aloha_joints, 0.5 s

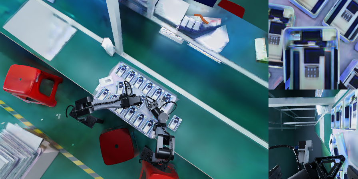R joints 22 106 31 73 -43 90, 338 -48 129, 42 91 -2, -3 -1 -100, 92. L joints -48 107 77 -50 -24 -77, 303 76 57, 41 16 -90, 50 -86 7, 67. Camera 113 -71 1317, 20 11 -97, 49 -87 0
[-0.840, 1.868, 1.338, -0.874, -0.425, -1.351, 0.72, 0.392, 1.843, 0.543, 1.267, -0.744, 1.570, 0.99]

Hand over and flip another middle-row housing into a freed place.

[-0.807, 1.683, 1.145, -0.612, -0.277, -1.274, 0.66, 0.392, 1.843, 0.543, 1.267, -0.744, 1.570, 1.00]
